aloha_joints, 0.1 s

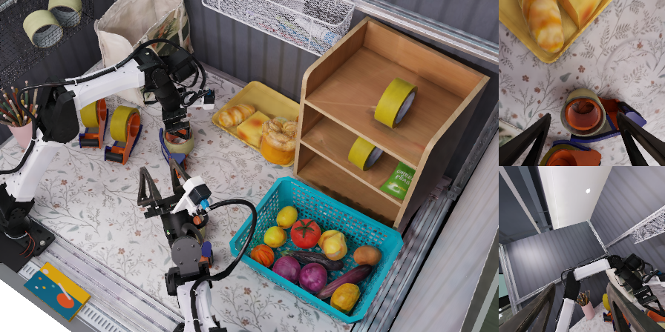R joints 46 51 15 71 -8 38, 182 -84 357, 47 67 57, 86 -22 -46, 71. L joints -21 134 126 -70 9 27, 466 103 97, 17 -21 -96, -75 -66 1, 89. Camera -249 -593 1248, 49 33 -81, 55 -83 -1
[-0.365, 2.330, 2.206, -1.221, 0.157, 0.474, 0.99, 0.797, 0.887, 0.257, 1.233, -0.145, 0.666, 0.79]

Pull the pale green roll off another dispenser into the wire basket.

[-0.386, 2.400, 2.191, -1.118, 0.137, 0.413, 1.00, 0.797, 0.887, 0.257, 1.233, -0.145, 0.666, 0.80]
